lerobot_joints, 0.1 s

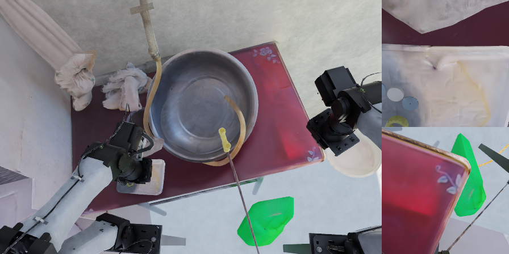R joints 17 88 70 -70 -1 73, 258 -229 130, 3 3 -100, -83 -56 -4, 0. L joints -13 68 37 -55 -1 -14, 177 270 57, 8 0 -100, 0 -100 0, 18. Camera -5 -1 855, 39 15 -91, 6 -99 -14
{"right_j1.pos": 16.7, "right_j2.pos": 88.0, "right_j3.pos": 69.6, "right_j4.pos": -69.6, "right_j5.pos": -1.2, "right_j6.pos": 72.5, "right_grip.pos": 0, "left_j1.pos": -13.5, "left_j2.pos": 68.3, "left_j3.pos": 37.2, "left_j4.pos": -54.6, "left_j5.pos": -0.8, "left_j6.pos": -13.5, "left_grip.pos": 20}

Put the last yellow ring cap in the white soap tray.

{"right_j1.pos": 16.7, "right_j2.pos": 88.0, "right_j3.pos": 69.6, "right_j4.pos": -69.6, "right_j5.pos": -1.2, "right_j6.pos": 72.5, "right_grip.pos": 0, "left_j1.pos": -14.3, "left_j2.pos": 67.2, "left_j3.pos": 37.6, "left_j4.pos": -54.5, "left_j5.pos": -2.2, "left_j6.pos": -14.7, "left_grip.pos": 12}
